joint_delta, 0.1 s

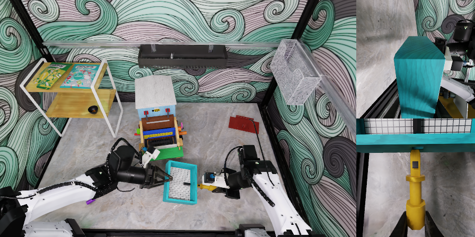R joints 2 64 41 -60 -35 -87, 177 -202 121, 10 58 -81, 99 -2 11, 22. L joints -43 75 36 10 42 -62, 179 -23 185, 2 -93 -36, -14 -35 92, 39. Camera -124 -68 885, 65 1 -76, 1 -100 0

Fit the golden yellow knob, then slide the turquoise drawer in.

R491482512481509494479 L500500500500500500461
